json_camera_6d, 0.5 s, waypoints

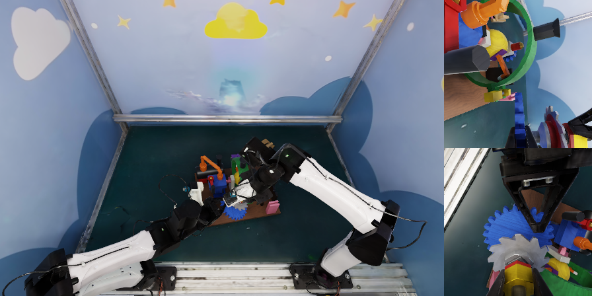R 70 161 705, -39 58 71, -49 -79 37, 25. L 9 187 748, 71 -28 65, 41 -59 -70, 8. Camera 879, 2 -64 -77
{"right": {"position": [0.070, 0.161, 0.705], "rotation": [-0.777, 0.205, -0.595, -0.493, -0.786, 0.372], "gripper": 0.025}, "left": {"position": [0.009, 0.187, 0.748], "rotation": [-0.574, -0.762, 0.300, 0.411, -0.585, -0.699], "gripper": 0.008}}

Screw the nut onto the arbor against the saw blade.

{"right": {"position": [0.071, 0.162, 0.704], "rotation": [-0.915, -0.328, -0.233, 0.093, -0.737, 0.669], "gripper": 0.012}, "left": {"position": [0.004, 0.190, 0.738], "rotation": [-0.752, -0.645, 0.135, 0.389, -0.600, -0.699], "gripper": 0.000}}
